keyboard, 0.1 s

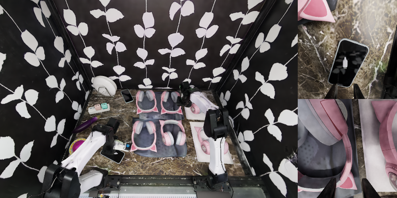R 266 809 616, 3 93 36, 99 3 -14, 39. L -202 807 272, -1 100 0, -10 0 -99, 27. Camera 897, 1 77 64, 100 -2 0

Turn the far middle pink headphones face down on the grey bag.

R> x1
